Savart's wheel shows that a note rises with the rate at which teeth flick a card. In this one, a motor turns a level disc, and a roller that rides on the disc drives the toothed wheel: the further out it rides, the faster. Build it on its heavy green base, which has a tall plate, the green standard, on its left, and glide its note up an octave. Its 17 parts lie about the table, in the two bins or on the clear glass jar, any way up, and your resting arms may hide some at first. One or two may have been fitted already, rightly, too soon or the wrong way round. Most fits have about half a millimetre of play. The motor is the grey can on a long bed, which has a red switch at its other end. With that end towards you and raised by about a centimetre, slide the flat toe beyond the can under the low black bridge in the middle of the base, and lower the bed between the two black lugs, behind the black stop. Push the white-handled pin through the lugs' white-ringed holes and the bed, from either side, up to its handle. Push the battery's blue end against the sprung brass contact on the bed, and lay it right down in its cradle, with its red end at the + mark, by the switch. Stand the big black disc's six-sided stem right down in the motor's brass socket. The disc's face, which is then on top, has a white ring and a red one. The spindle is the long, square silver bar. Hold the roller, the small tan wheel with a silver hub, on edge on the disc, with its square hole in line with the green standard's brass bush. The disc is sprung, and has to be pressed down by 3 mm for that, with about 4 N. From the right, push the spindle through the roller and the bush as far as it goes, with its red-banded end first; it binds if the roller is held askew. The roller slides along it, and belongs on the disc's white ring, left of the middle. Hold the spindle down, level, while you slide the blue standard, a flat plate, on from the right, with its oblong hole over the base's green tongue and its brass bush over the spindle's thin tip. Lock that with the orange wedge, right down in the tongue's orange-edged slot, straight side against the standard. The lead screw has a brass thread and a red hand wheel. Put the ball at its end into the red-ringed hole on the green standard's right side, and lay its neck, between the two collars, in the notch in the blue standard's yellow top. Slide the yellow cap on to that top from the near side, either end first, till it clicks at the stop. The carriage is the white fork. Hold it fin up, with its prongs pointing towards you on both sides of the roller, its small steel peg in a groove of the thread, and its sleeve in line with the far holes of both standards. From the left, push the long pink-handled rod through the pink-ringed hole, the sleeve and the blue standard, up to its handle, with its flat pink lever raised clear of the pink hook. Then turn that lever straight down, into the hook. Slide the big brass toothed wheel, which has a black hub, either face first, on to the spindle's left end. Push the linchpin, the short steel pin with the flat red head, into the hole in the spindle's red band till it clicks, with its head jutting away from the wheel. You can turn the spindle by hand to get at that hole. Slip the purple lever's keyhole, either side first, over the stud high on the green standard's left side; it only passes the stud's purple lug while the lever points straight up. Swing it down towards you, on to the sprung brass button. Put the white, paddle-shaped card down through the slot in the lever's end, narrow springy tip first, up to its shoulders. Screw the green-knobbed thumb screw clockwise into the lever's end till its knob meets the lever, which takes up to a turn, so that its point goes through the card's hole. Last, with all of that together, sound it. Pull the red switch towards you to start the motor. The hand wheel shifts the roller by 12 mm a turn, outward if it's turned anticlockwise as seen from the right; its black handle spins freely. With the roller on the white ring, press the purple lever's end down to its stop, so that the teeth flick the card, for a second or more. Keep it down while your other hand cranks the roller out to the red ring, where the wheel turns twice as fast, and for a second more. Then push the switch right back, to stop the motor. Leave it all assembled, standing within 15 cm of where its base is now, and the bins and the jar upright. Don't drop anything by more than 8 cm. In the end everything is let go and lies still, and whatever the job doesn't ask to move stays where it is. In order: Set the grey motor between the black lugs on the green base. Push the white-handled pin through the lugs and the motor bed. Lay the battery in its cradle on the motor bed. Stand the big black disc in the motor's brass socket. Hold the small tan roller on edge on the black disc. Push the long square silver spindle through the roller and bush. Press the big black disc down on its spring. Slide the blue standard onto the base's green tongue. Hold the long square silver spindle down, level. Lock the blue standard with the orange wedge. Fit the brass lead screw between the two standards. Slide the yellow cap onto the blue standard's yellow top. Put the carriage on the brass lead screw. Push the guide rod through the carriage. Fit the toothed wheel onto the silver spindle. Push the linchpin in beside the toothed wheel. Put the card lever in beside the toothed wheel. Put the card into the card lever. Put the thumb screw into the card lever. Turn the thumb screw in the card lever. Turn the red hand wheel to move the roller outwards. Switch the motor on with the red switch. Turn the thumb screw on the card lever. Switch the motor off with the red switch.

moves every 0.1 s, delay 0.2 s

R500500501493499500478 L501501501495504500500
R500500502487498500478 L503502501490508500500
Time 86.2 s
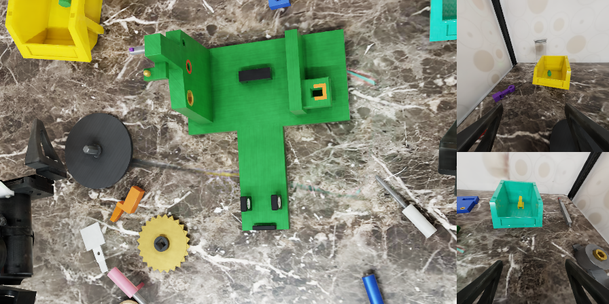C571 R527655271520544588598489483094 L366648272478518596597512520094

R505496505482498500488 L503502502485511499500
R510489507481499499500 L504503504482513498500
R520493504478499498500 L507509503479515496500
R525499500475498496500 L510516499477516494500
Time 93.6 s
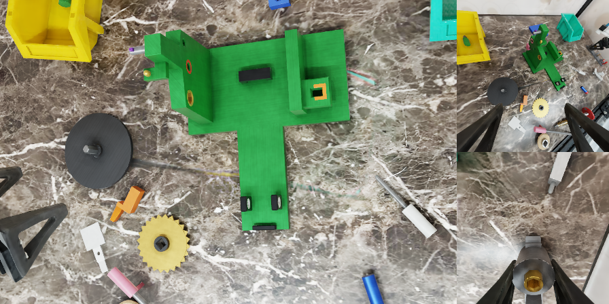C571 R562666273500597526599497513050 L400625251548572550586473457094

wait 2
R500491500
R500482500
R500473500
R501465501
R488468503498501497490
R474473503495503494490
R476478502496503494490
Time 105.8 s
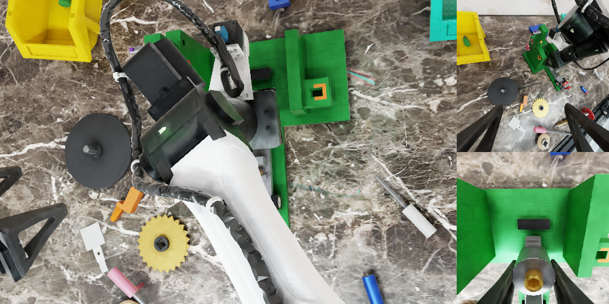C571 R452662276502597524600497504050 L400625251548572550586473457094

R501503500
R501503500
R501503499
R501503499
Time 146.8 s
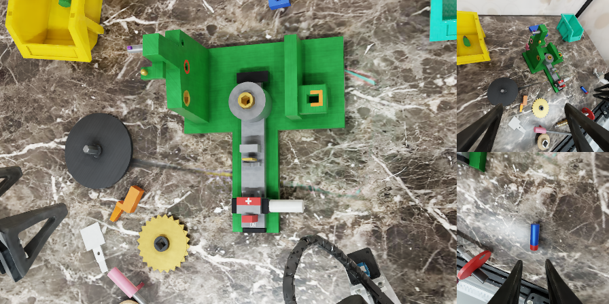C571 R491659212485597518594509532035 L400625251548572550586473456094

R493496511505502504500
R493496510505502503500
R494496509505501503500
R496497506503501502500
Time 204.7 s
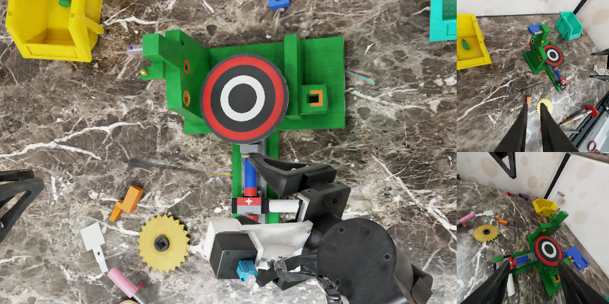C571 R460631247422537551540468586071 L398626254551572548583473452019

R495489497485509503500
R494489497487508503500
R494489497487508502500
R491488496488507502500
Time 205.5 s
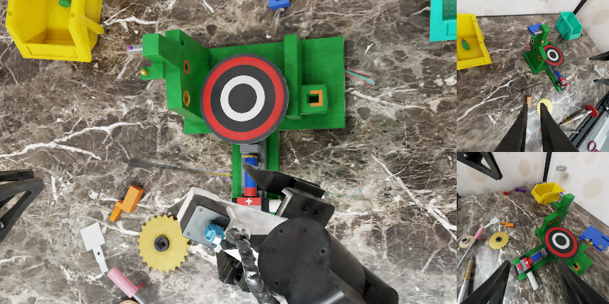C571 R456630246429551549554493584071 L398626254551572548583473452019

R495489500502500503500
R495489500503500502500
R495489501503499502500
R497489502503500502500
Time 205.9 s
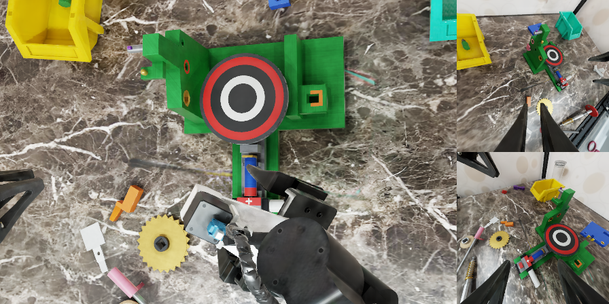C571 R456630245430552549555496583071 L398626254551572548583473452019

R498491502503500502500
R499494501
R499495501
R500496500
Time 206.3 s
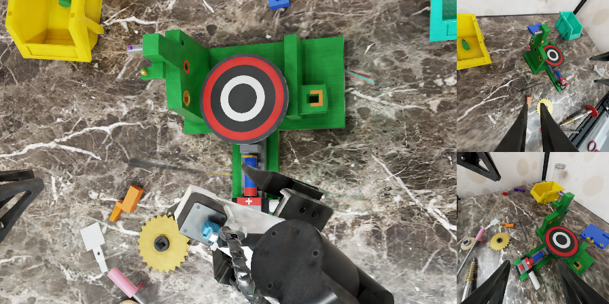C571 R456629246430551550555495583071 L398626254551572548583473452019

R500497500
hold
hold
R500502500
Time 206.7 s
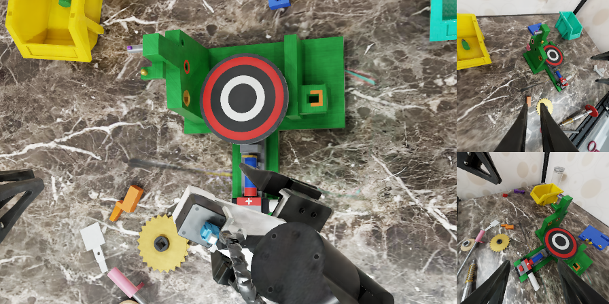C571 R455627246429549550555494583071 L398626254551572548583473452019

R500502499
R500502499
R500503499
R500502500
R500502500
R500502500
R497502497493503499500
R493502495486506499500
R490502492480508498500
R489503493477511498500
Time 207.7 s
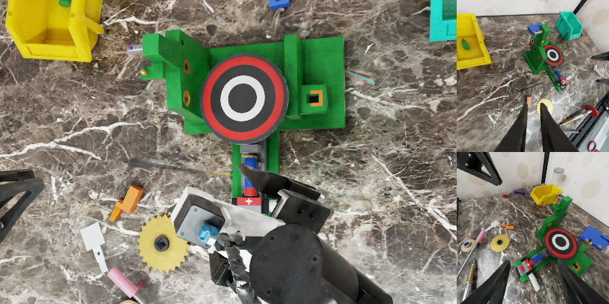C571 R454627245429551550556497583071 L398626254551572548583473452019

R490510490474512495500
R491516488472513494500
R491517486472513492500
R492517485472513491500
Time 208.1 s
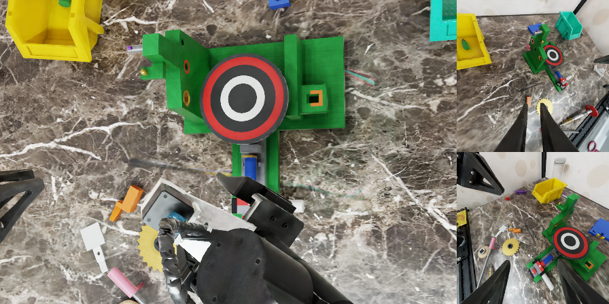C571 R449623243432557546561510579071 L398626254551572548583473452019

R491516483473514490500
R491516482473514489500
R491518479473514488500
R492519478474514487500
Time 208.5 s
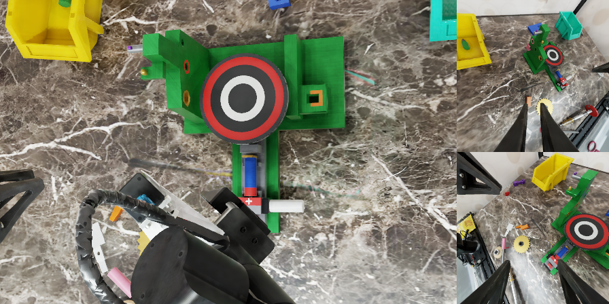C571 R442623239439570536570526567071 L398626254551572548583473452019

R492520476474514486500
R492521475475514484500
R492521473476515483500
R492523472477515482500
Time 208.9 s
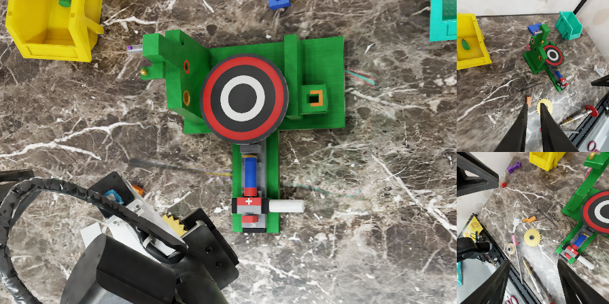C571 R434624233447581525577534554071 L398626254551572548583473452019

R493524470478516481500
R494525470479516480500
R494526470480517479500
R495528469481518478500
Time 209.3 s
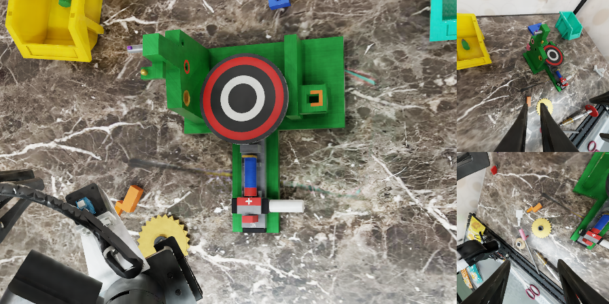C571 R427627227457589515585534540071 L398626254551572548583473452019

R495529470483519478500
R496531470484520477500
R497533473486522477500
R497534475488523477500
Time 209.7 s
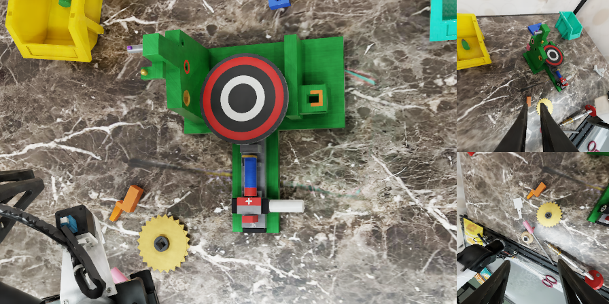C571 R418631218471595504593528523071 L398626254551572548583473452019

R499537478491524478500
R499537480493525479500
R500538483495526480500
R500538487496526481500
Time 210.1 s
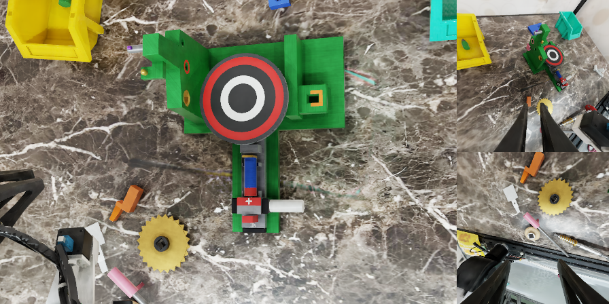C571 R409640210484599497599516500071 L398626254551572548583473452019

R507531493497521484500
R510530496498520485500
R511527498500518486500
R506526498501517488500
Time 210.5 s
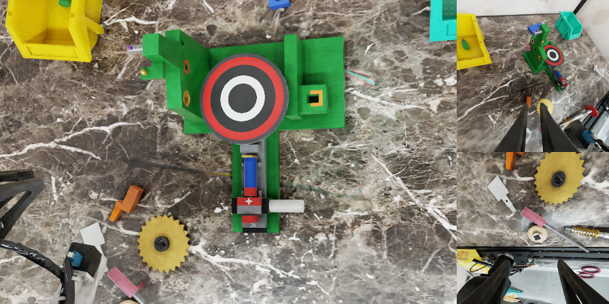C571 R405647207490599496598509482071 L398626254551572548583473452019

R508525497500513488500
R511525498500512488500
R512523500500511488500
R512522502501510489500
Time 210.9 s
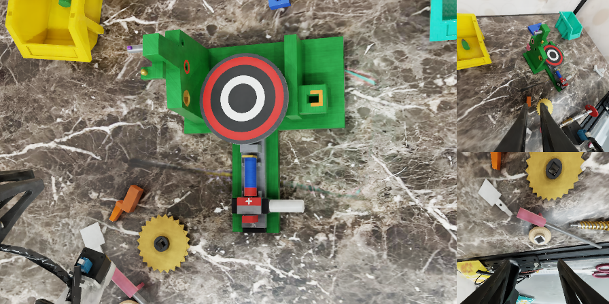C571 R402651206492600497595506469071 L398626254551572548583473452019

R511523501501509489500
R513524500501509488500
R511523500501509489500
R513522500501508489500
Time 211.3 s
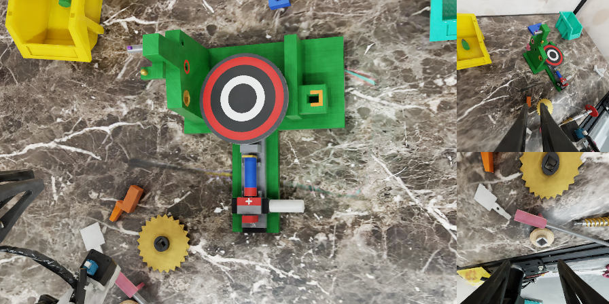C571 R401653206493600498591505460071 L398626254551572548583473452019

R516519500500505489500
R517516500500503489500
R517516501500502489500
R517516501500502489500
